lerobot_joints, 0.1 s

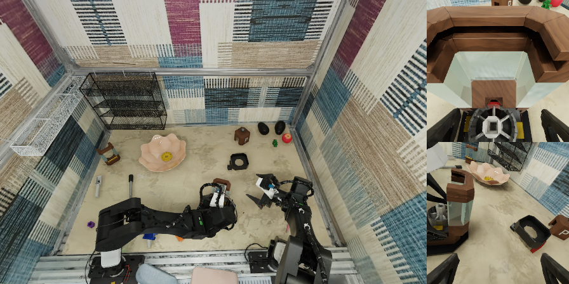R joints -23 60 21 -6 -69 -61, 257 -245 134, 60 75 -27, 80 -53 28, 92. L joints -77 111 63 0 -47 -38, 226 -103 78, 81 -27 -51, -32 -95 -1, 90. Camera -132 -73 893, 64 -1 -77, -3 -100 -1
{"right_j1.pos": -23.3, "right_j2.pos": 59.9, "right_j3.pos": 21.0, "right_j4.pos": -6.4, "right_j5.pos": -69.2, "right_j6.pos": -61.4, "right_grip.pos": 100, "left_j1.pos": -77.0, "left_j2.pos": 110.6, "left_j3.pos": 63.0, "left_j4.pos": 0.2, "left_j5.pos": -47.3, "left_j6.pos": -37.9, "left_grip.pos": 98}

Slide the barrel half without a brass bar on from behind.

{"right_j1.pos": -23.3, "right_j2.pos": 59.9, "right_j3.pos": 21.0, "right_j4.pos": -6.4, "right_j5.pos": -69.2, "right_j6.pos": -61.4, "right_grip.pos": 100, "left_j1.pos": -79.5, "left_j2.pos": 107.1, "left_j3.pos": 60.4, "left_j4.pos": -2.4, "left_j5.pos": -49.6, "left_j6.pos": -41.2, "left_grip.pos": 98}
